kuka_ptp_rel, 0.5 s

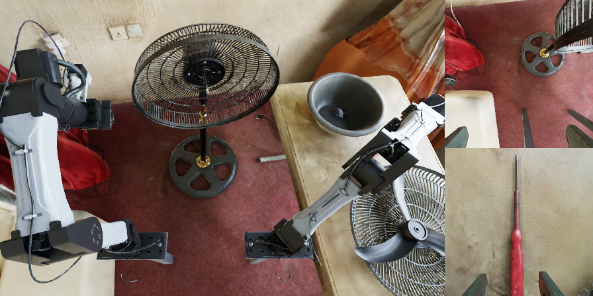R joints -52 132 117 -52 -1 1, 337 -653 76, 25 -28 -93, -79 -61 -3, 50. L joints 14 78 99 -85 5 11, 273 283 301, 46 2 -89, 3 -100 0, 92. Camera -99 -42 842, 47 -1 -88, -1 -100 1

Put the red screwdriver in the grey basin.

R: PTP_REL {A1 0.02, A2 6.85, A3 1.60, A4 -0.44, A5 0.53, A6 1.53}
R: GRIP(50.7)
